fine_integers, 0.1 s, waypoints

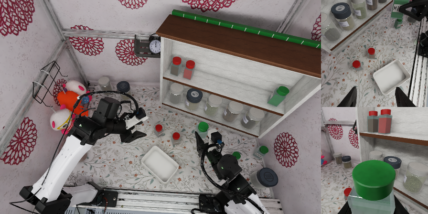R 245 -177 309, 93 37 -4, 37 -93 0, 46. L 234 84 339, 28 -71 -64, -94 -35 -2, 57. Camera -91 -3 982, 57 2 -82, 5 -100 1
24450,-17680,30912,-20619,-3928,-19770,4556,23385,8363,33879,20406,-14285,9679,5683

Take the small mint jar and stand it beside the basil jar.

24469,-21397,33390,-21699,-2369,-20414,2759,24222,11290,32405,21046,-13644,9832,5814
